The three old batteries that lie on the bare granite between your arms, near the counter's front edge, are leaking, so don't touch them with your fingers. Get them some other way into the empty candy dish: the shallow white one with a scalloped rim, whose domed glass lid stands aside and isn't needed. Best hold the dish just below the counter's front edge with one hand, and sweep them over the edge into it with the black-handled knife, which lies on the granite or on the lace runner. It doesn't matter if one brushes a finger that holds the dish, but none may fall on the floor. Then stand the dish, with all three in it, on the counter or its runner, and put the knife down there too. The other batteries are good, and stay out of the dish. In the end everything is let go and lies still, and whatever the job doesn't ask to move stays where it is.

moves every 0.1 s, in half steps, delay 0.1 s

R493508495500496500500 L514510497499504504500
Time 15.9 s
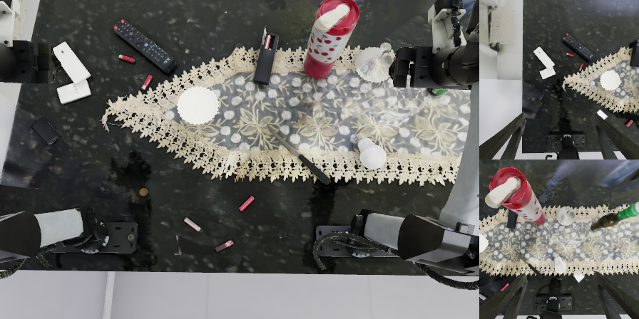C573 R585650340499589546600501501093 L410650340500589545600500499094

R488518490502492500500 L528518497495508507500
R478532482502486500492 L550532493492514512491
R469534477508480499492 L557534490495514517491
R460532479512474500490 L561536489495516519490
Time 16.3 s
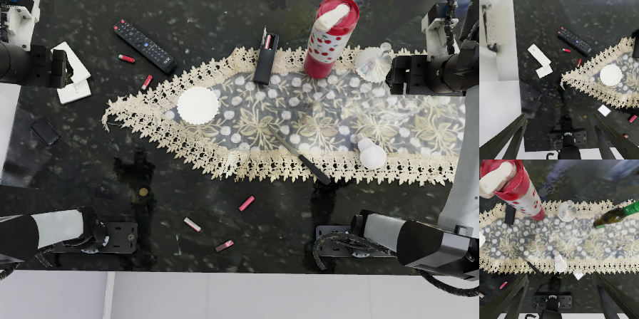C573 R585654338498590543600501502090 L415654339500591541600503493090

R456532482514472499494 L559534489498514521494
R454534484514470501492 L555534492500512522491
R453536486513470502495 L555536492500512524494
R452538484513470502492 L555536492502512524492
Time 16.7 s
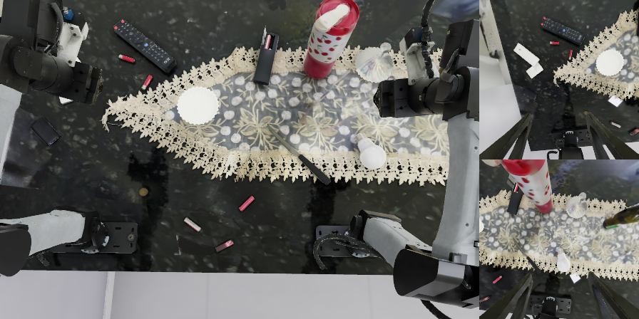C573 R580662333494589544599500513078 L427662337497593536597511478078

R452536484513470502494 L554534496502512524494
R454538484513470504492 L554538496502512524491
R454536484513470504494 L557540498503512526494
R452538484513470504492 L557546498503514526492
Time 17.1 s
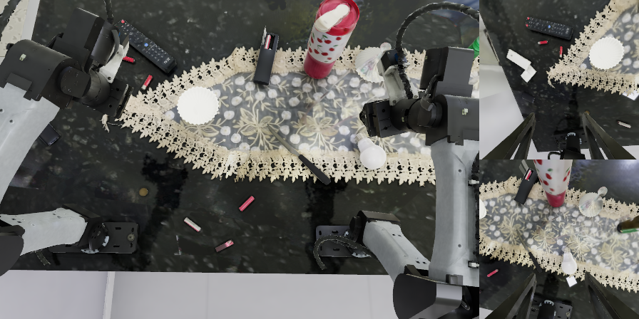C573 R574670328488589545596499526069 L439668335491593536591522465068

R450538483513470504494 L559544499505514526494
R452538482513470504492 L557542500507514525491
R454538482513470506494 L559542499507516527494
R454538482511470506492 L557544498509516527491
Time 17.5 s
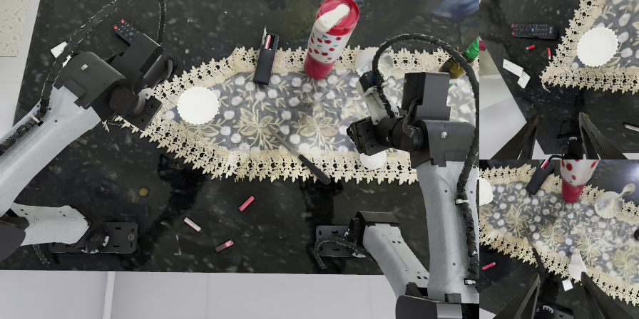C573 R568679323481587545591499540057 L452677333483591537581534452056

R452540480511470506494 L557544498509518527494
R450540481511470506492 L557542498511518526491
R450540481511470506494 L559540499511520526494
R452542482509472506492 L559542499513520526491
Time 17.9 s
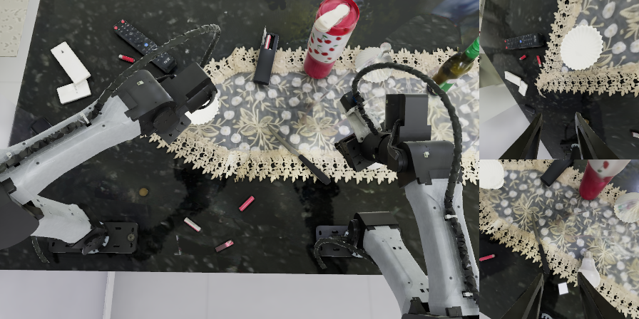C573 R562688318474586544585499553047 L464685331477588541568545442046

R452542484509474506495 L557542498513522528494
R453544488509476506493 L559542499515522528492
R454544492510476508495 L559540499517524527494
R457546500510480508494 L558542506519524525492
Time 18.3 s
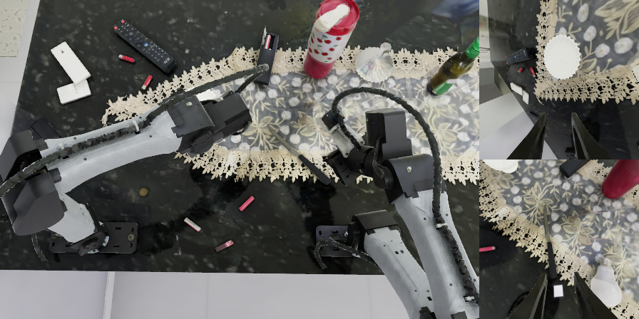C573 R557695314469586541578499562039 L473692330473584547554553435037

R458544506510484508500 L555538510518524521494
R465526510510488508500 L537524514515518516500
R470520516510492508500 L524522522515514514500
R475518519508496509500 L517522525514512512500
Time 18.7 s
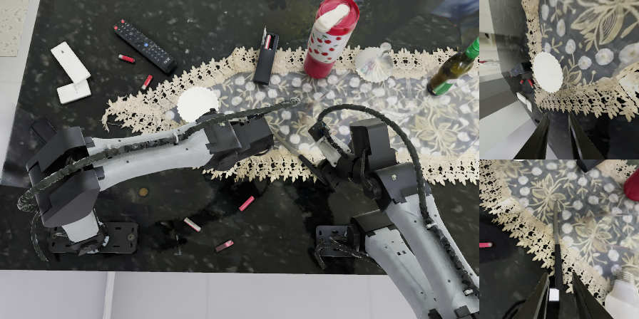C573 R552704313463584540572498570034 L483701330472578556540562433029

R476522515505496507500 L513528526512512512500
R478520512503496506500 L508532521509510515500
R480514514505498505500 L501526518506508513500
R484510515505498505500 L497520517506506509500
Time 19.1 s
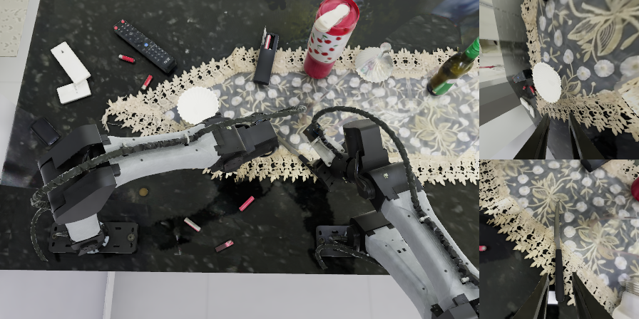C573 R550708314462583540570498571034 L486705333473575560535566433029

R488510512505500505500 L493514516505504507500
R490508512505500505500 L491514516505504507500
R490508510 L489514518504502509500
R490510510 L487516519504500509500
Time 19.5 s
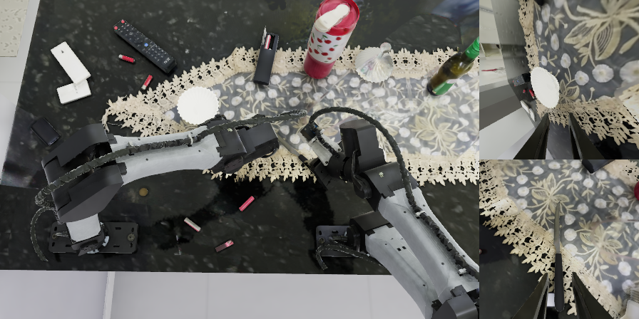C573 R549710316461582541570497572034 L487707334474574562533567433029

R489506508 L486514515504500509500
R491504506 L487510508504500509500
R491498504 L487506506503500508500
R492500501 L487504504501500508500
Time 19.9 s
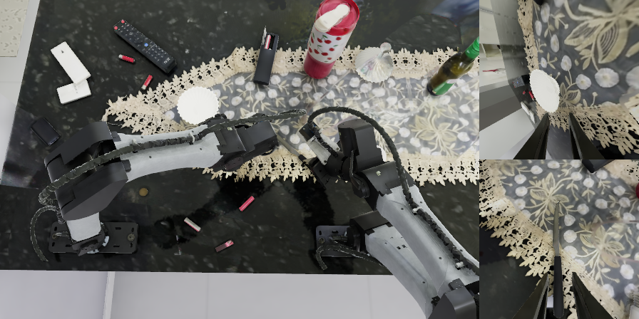C573 R549711317461582541570497572034 L487709335474574562532567434029

R494500499 L485504505502500510500
R494502499 L485502505502500510500
R496502499 L486504503501500508500
R496500501 L488502500501500506500
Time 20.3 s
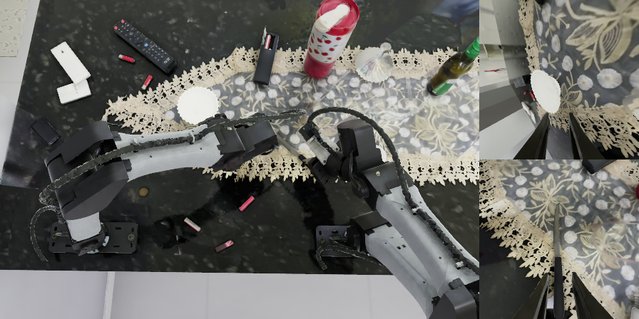C573 R548711317460582542570497572034 L487709336474573563532568434029

L494502499
hold
hold
hold
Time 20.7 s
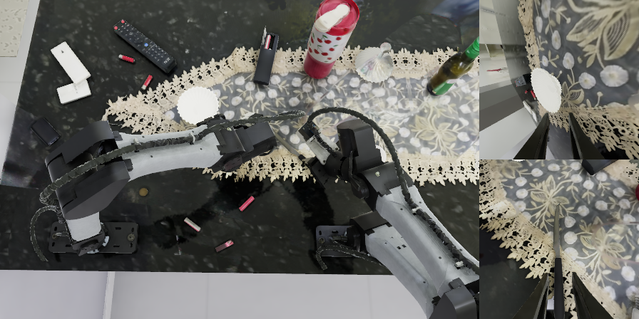C573 R548711317460581542570497571034 L486709336472572564530569435029

R497508496 L499504506
R499514494 L496508511
R499522494 L492514514
R499522496 L493516516
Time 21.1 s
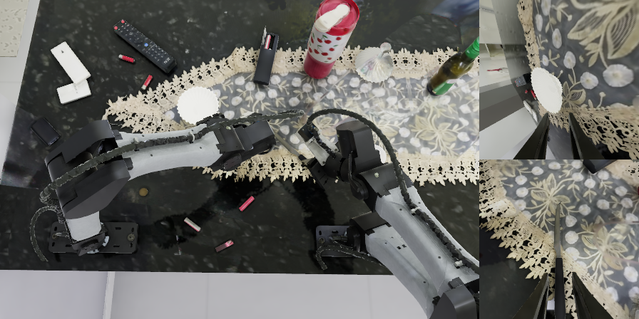C573 R548712317460581542570498572034 L485710337471572563530569434029

R498518500 L495516515
R498516502 L499516516
R498518502 L499516516
R498518502 L501518516
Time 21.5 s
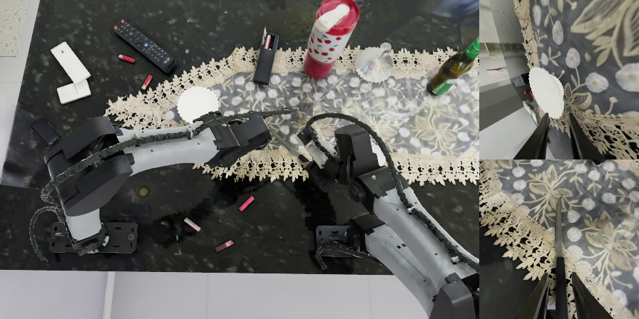C573 R548716316460581542570498572034 L483712339470572563529570434029

R499510504 L504512511
R499508504 L504512511
R499508504 L504512509
R498512502 L502512510
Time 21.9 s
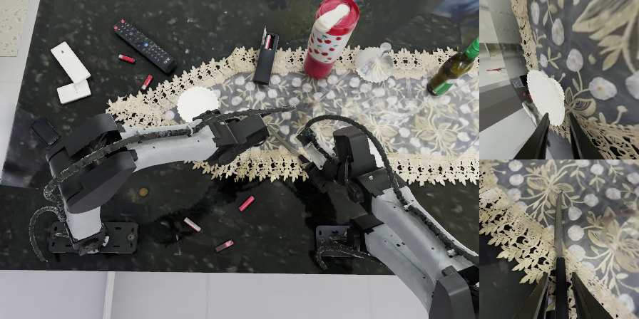C573 R548718316460582541570498572034 L482714341470572563529570434029

R498512502 L502514510
R498512502 L504514511
R498510502 L504512509
R500510500 L503510506
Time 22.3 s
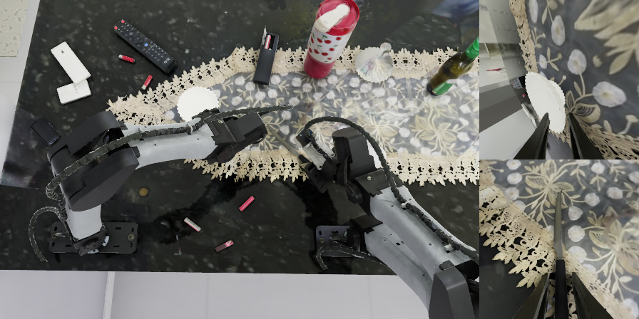C573 R547720317459581543570498572034 L481716343470572563529570435029

R504510497 L505506503
R505510493 L506504501
R505510493 L506502501
R505510493 L506502501
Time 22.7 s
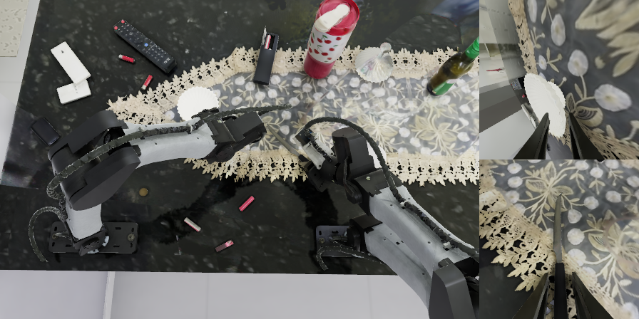C573 R547720317458580544570497572034 L481717343470571563529570435029

R506512491495502497500 L506502499
R505510493 L506502499
R505510493495502497500 L504502499
R506510491495502497500 L504502499
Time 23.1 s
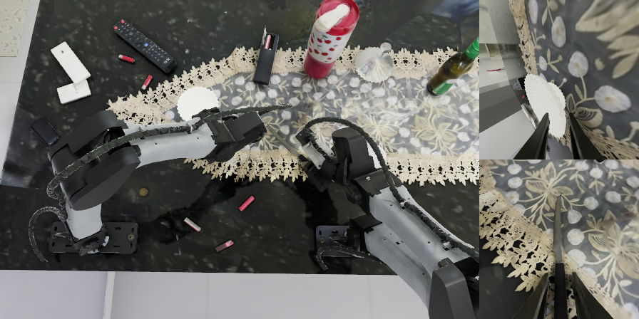C573 R547720317458580544570497571034 L481717344471571564529570435029

R506510491495502497500 L504502497
R506510491495500497500 L502502498
R506510491495500497500
R506510491495500497500
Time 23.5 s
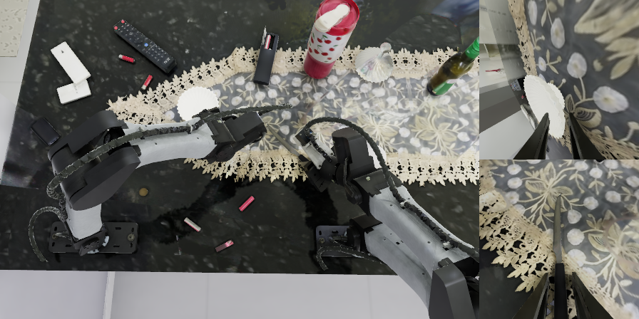C573 R547720317458580544570498571034 L482717343471572563529570434029

R506510491495500497466 L500500500500500500471
R506510491495500497466 L500500500500500500471
R509508494497502494486 L500500500500500500488
R509508494497502494488 L500498500500498500491
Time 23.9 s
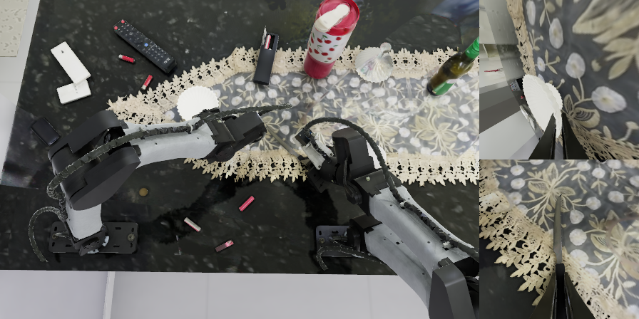C573 R546720317457579543569499572012 L482717343472572563530569434010

R509508494497502494488 L500498500500498500491
R509508494497502494488 L500498500500500500491
R509508494497502494490
R509508494497502494490
R509508494497502494490
R509508494497502494490
R509508494497502494490
R509508494497502494490
R509508494497502494490
R509508494497502494490
R509500494497502494490 L500482502
R509492494497502494490 L500466502
R509478494 L501440496
R509468492495502495490 L502418491
R507456495 L503406473507506495491
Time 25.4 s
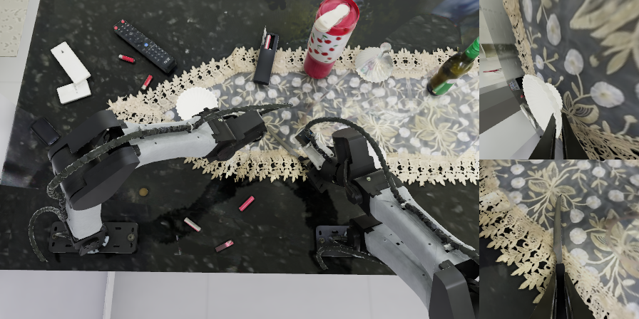C573 R547719316457580542570499572012 L481716342470574561528567432010

R504444499 L502402455509510492491
R501434506504500501490 L502424431509516492491
R496424511507500503490 L493454416505516495491
R491422508509496504490 L484480411504516499491
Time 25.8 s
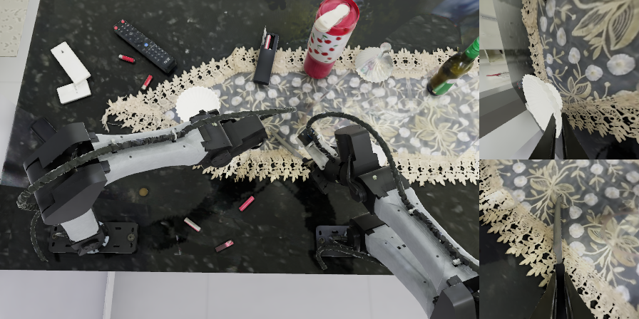C573 R548716314460583539570500571012 L483705337476574563527567431010

R489420504509492504490 L486488413504514497491
R480430493509484504490 L490484414505514495491
R471436485509476504490 L493480416505514493491
R463452476509470504490 L491480416505514493491
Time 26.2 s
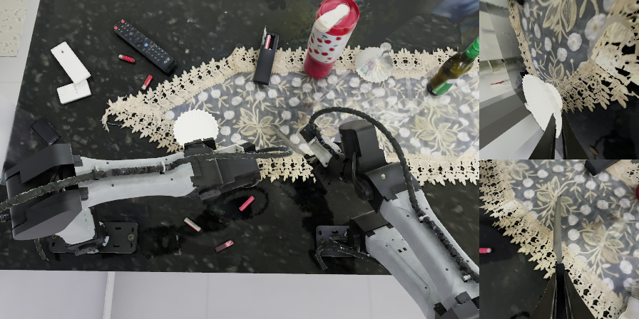C573 R548708314460582540569499572012 L481706321481575564518567428010

R458460473509466504490 L487484417505514493491
R456464473511464506490 L484486415505514493491
R457464475511464506490 L483486418503512493491
R455464478514466508490 L483486418503512495491
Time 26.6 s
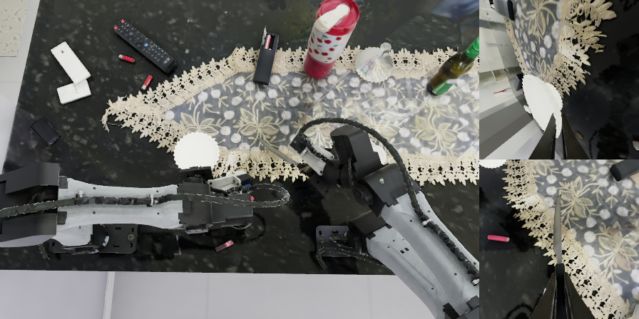C573 R544706308455583532556499583012 L482705305491575565510566425010

R455464478514466510490 L481486420503512495491
R453464478514466510490 L479488418503512495491
R455466478512466510490 L477488421503512495491
R455470476512464510490 L477488421503510495491
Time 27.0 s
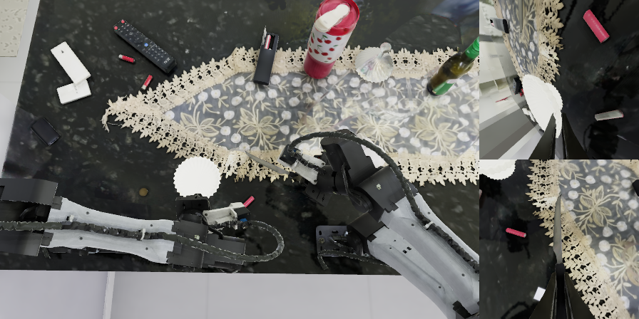C573 R539706303450583526542497591012 L482705290499576565503565424010

R455468476512464512490 L478488423504510497491
R453468474512464512490 L478488425504510497491
R451468474513464514490 L480490424504510499491
R449468475511466514490 L486488423504512497491
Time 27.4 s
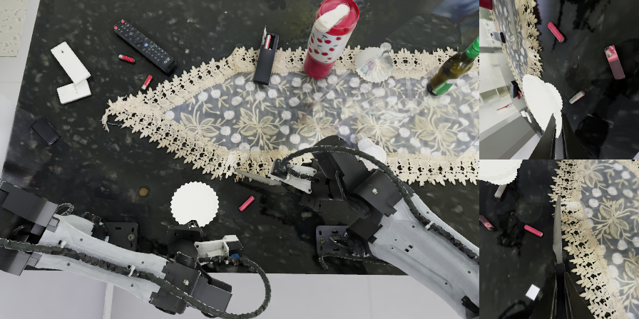C573 R535706298446582518525495597012 L480706275507576564496564424010

R449470477511466514490 L488488423504512497491
R449470477511466514490 L486488423504512497491
R447468477511466516490 L486488425504512499491
R447468477511464516490 L486488425504512499491
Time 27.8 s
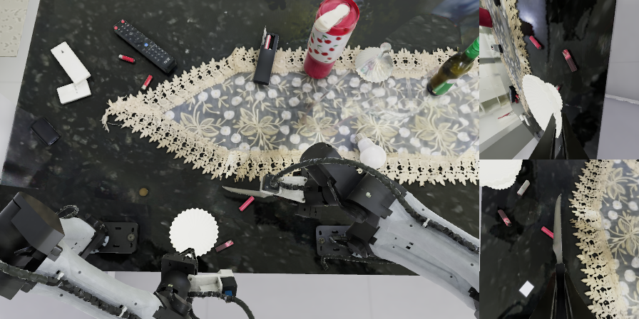C573 R530706292444582510509494599012 L479706260515577562490563423010

R445466476511464518490 L486486425504512499491
R445466476510464519490 L487486427504514501491
R442462474510464519490 L485486428506514501491
R440462474510464519490 L485486430506514501491
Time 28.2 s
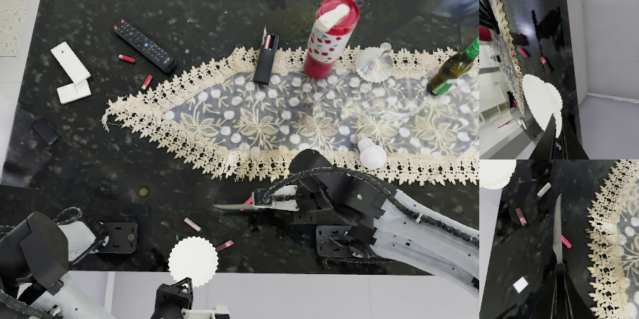C573 R526707287443582501493493599012 L479706245522578558483562423010

R438460473510464521490 L485486430506514501491
R436460475510464523490 L489492431506516501491
R435464477509466525490 L494496432508516501491
R440478483508470523490 L508512444508514501491
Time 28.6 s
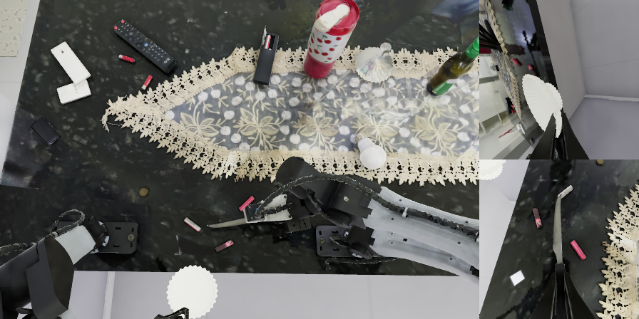C573 R522709282444583492476494597012 L478707230528579555477561424010

R445490486507476525490 L520526454508512501491
R454504492506482523490 L536540477508510501491
R464518492504486520490 L549550489506508501491
R467520496503490518490 L559554501506508499491
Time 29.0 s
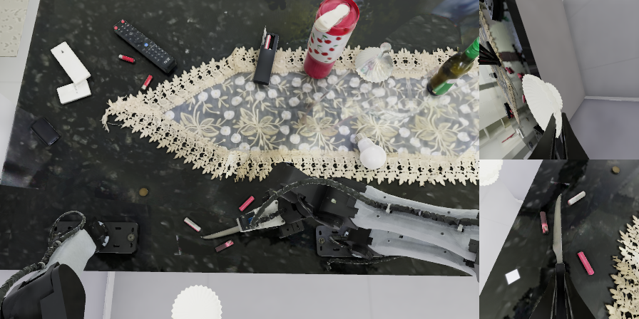C573 R519714280444582487467492594012 L481714222529579554472561426010

R465516498503490518490 L566556506506506497491
R464504503503492514490 L568556506505508495491
R465494506501494508490 L568550504505510493491
R474490505500496502490 L553530502507510493491
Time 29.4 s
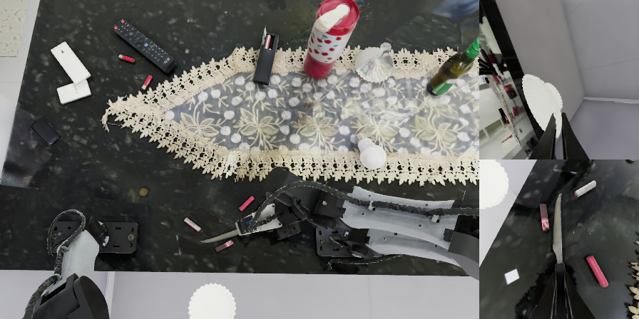C573 R517720279443581485465492593012 L488725223527579555472561426010

R483490505501496496490 L549522501507510493491
R489492506501498494490 L545516502507510493491
R493496505501498492490 L543516504507508493491
R497498505500498490490 L538514509509506494491
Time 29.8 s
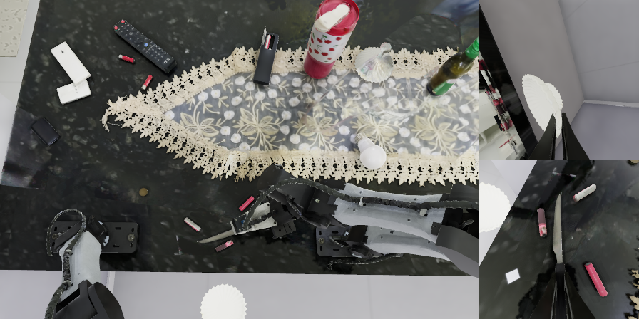C573 R515720279444581484464494593012 L494732222528580553471560425010

R499500504500498490490 L532504508509506494491
R503500504500500490490 L528500507509506494491
R505502503500500490490 L526498507509508494491
R505502503500500490490 L526500509509506494491
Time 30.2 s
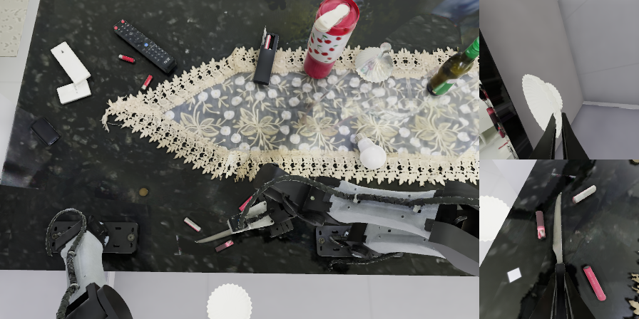C573 R514720280445582482463495593012 L497735222528580553471560425010

R505504503498500488490 L526502511509506494491
R507504503498500488490 L526500511511506494491
R509506502500500488490 L524498510511506494491
R511506502500500488490 L520492509509506494491
